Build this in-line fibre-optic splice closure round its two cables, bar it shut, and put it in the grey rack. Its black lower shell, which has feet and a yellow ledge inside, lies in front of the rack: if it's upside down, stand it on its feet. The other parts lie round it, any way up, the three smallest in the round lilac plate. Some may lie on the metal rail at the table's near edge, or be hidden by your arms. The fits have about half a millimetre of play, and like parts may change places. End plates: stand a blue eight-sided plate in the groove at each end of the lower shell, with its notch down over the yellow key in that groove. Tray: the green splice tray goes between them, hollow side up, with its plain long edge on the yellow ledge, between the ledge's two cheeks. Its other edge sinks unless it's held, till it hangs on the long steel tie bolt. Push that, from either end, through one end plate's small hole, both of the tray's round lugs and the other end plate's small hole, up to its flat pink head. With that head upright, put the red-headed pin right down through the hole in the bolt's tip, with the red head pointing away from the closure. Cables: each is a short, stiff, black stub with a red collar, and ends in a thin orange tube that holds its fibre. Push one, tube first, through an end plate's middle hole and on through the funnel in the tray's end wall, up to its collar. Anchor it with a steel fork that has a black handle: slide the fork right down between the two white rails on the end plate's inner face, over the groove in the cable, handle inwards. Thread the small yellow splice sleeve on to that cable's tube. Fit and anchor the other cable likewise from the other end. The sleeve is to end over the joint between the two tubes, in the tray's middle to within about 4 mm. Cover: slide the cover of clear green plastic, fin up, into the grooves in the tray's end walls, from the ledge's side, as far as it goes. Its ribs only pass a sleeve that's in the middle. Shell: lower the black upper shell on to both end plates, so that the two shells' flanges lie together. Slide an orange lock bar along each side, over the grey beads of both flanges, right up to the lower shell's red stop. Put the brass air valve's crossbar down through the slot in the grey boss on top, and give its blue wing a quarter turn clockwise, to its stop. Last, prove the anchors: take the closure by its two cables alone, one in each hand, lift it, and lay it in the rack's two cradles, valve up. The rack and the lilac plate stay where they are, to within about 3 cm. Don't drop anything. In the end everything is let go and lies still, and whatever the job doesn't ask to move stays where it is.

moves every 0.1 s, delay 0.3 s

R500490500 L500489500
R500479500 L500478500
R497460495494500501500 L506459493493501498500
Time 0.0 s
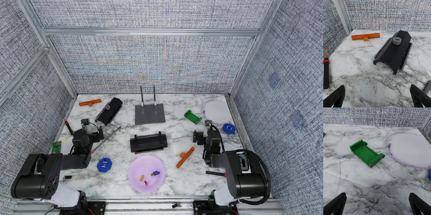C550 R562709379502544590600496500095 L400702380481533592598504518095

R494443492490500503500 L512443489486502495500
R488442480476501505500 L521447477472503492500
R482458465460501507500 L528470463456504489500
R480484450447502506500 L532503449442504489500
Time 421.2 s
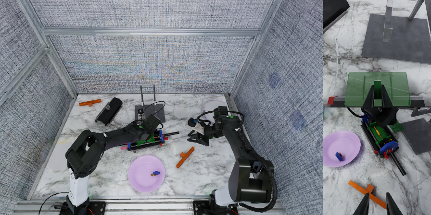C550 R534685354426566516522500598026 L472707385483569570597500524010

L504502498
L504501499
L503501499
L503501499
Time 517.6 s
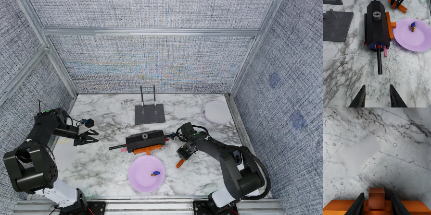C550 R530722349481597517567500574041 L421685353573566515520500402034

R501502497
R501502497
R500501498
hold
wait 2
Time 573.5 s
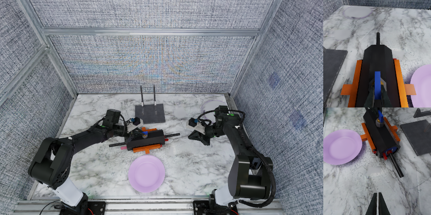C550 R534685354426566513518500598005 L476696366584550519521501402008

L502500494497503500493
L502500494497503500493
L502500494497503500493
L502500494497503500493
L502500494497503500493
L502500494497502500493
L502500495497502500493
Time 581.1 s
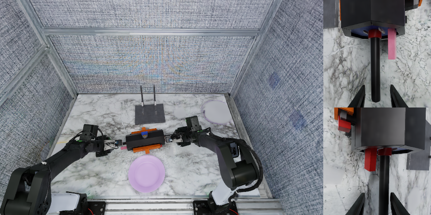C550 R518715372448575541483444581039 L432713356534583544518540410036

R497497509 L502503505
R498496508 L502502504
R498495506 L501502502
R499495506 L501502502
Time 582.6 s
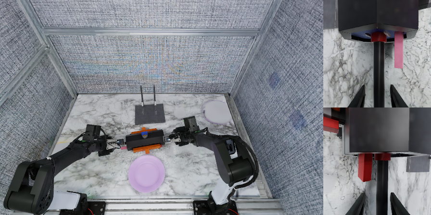C550 R516716374448574542484443580039 L434715359534582546519542411036

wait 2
R500499501500500500461 L500500500500500500464
R500500500500500500461 L500501500500500500464
R500500500500500500483 L500501500500500500485
R500500500499500500488 L500500500500500500487
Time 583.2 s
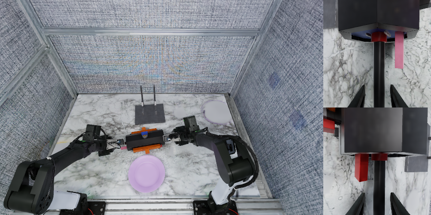C550 R516716375448574543484442580028 L434715359534582546519542411026

R500500499499500500488 L500500500500500500487
R500500499499500500488 L500500500500500500487
hold
hold
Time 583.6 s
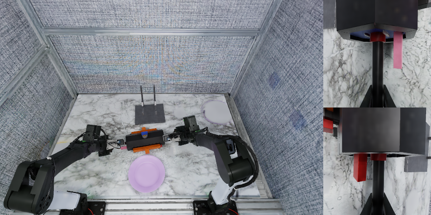C550 R516716375448574543484442580014 L434715359534582546519542411014

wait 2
R500498499 L500497500
R500495499 L500494500
R500492499 L500491500
R500490499 L500488500
R500487499 L500486500
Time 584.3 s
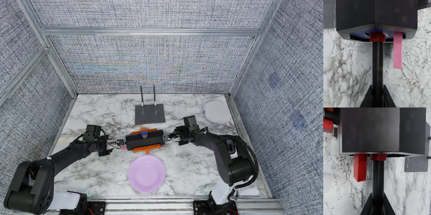C550 R516715375448574543484442580014 L434715359534582546519542411014

R499485500 L500483500
R499485500 L501484501
R499486500503500502490 L501485502
R499486501503500502490 L501485503
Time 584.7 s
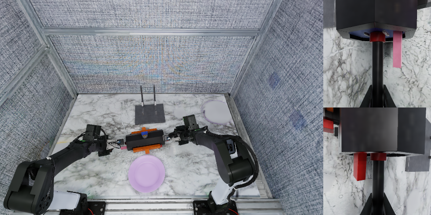C550 R516715375449575541484444582014 L434715358533583545519541411014

R499486501504500502490 L501485503
R499486501504500502490 L501485504
R499486501504500502490 L501485504503501499490
R499486501504500502490 L501485504503501499490
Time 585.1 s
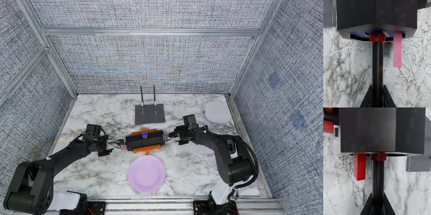C550 R516715374449576540484445582014 L434715358533584544519540410014

R499486501504500502490 L501485504503501499490
R499486501503499502490 L501485504503501499490
R499487502503499503490 L501485504503501499490
R498489504504499503490 L501486505503501499490
R497488506505499503490 L502486507504500498490
R497488506505499503490 L502487508505500498490
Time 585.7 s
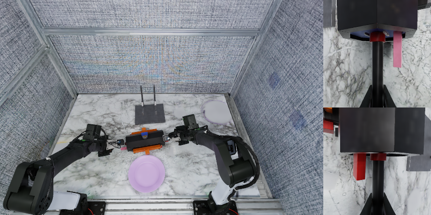C550 R517715373450577540483446583014 L434715357533584543518539410014

R498488507505500503490 L502488508505501498490
R498488507505500503490 L502488509505501498490
R498488508505500503490 L502488509506501498490
R498488508505500503490 L502488510506500498490
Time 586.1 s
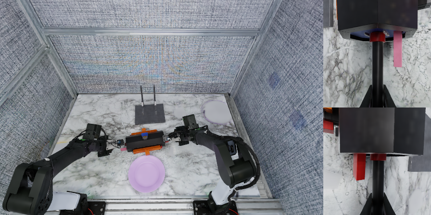C550 R517715373450577539483447583014 L434714356533585541518537409014

R498488508506500503490 L502488510506500498490
R498488508506500503490 L502488510506500498490
R498488508506500503490 L503488510506500498490
R498488509506500503490 L502488510506500498490
R498488509506500503490 L503489510506500498490
R498488509505500503490 L502489510506500498490
R498489508505500503490 L502490510505500498490
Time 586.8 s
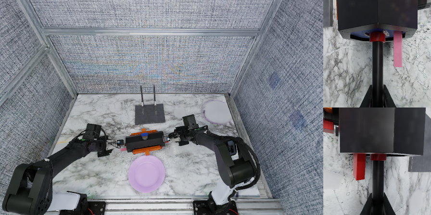C550 R517715372450578539482447583014 L434714356533585541518537409014

R497489508505500503490 L503490510505500498490
R497489508505500503490 L503490510505500498490
R497489508505500503490 L503490510505500498490
R498489508505500503490 L503490510505500498490
R497489508505500503490 L503490510505500498490
R497489508505500503490 L502490510505500498490
R497490508505499503490 L503491509505500498490
R497491507504499503490 L503492508505501498490
R497491506504499503490 L503492508504501498490
R497491506504499503490 L503492508504501498490
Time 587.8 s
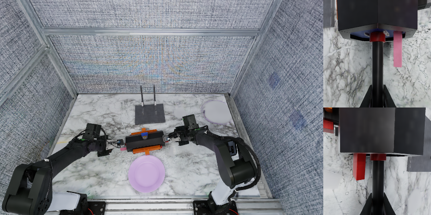C550 R517714373450577539483446583014 L434714356533585542518538409014

R497491506504499503490 L503492508504500498490
R497492506504499503490 L503493507504500498490
R497492506504499503490 L503493507504500497490
R497492506504499503490 L503493507504500497490
R497492505503499503490 L503493506504500497490
R497493505503499503490 L503494506504500497490
R498493505503499503490 L503494506504500497490
R498493504503499503490 L503495506503500497490
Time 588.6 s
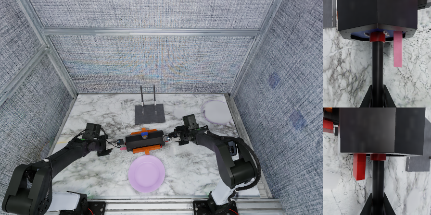C550 R516714373450577540483446582014 L434713357532585542517539409014

R498494504503499502490 L503495506503500497490
R498494503502499502490 L503495505503500497490
R498495503502499502490 L503495505503500497490
R498494503502499502490 L503495505503500497490
